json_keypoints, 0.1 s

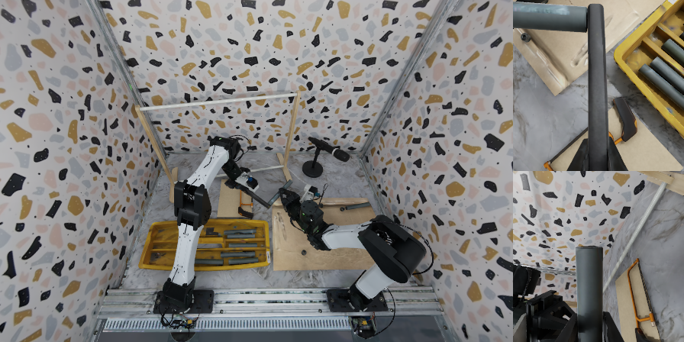R 364 -56 171, 89 44 -13, 0 -28 -96, 18. L 378 86 155, -25 -50 -83, -75 64 -16, 14. Camera -125 66 894, 64 -2 -77, -1 -100 1
{"right": {"points": [257.0, -108.7, 186.5, 363.8, -50.8, 189.0, 363.7, -61.7, 152.2]}, "left": {"points": [408.7, 145.8, 254.9, 365.5, 97.3, 152.6, 391.3, 75.2, 157.9]}}

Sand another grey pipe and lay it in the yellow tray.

{"right": {"points": [255.9, -108.9, 185.3, 363.1, -54.3, 178.2, 362.9, -60.1, 159.1]}, "left": {"points": [403.8, 123.1, 256.0, 367.0, 68.3, 155.3, 381.6, 55.2, 159.1]}}
